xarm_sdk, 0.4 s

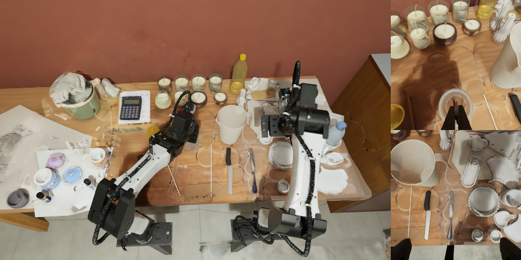R 271 -266 319, 47 -1 -88, -2 -100 0, 94. L 374 29 191, 73 -25 -63, -32 -95 0, 4. Camera -139 13 1000, 52 0 -85, -4 -100 -2
right.set_servo_cartesian([271.1, -266.0, 319.3, -179.8, -28.2, -1.4])
right.set_gripper_position(849)
left.set_servo_cartesian([373.7, 28.9, 191.3, -179.8, -50.8, -19.1])
left.set_gripper_position(39)

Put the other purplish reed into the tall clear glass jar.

right.set_servo_cartesian([271.0, -266.0, 319.3, -179.8, -28.2, -1.4])
right.set_gripper_position(850)
left.set_servo_cartesian([376.5, 31.1, 170.2, -179.9, -51.6, -18.9])
left.set_gripper_position(0)
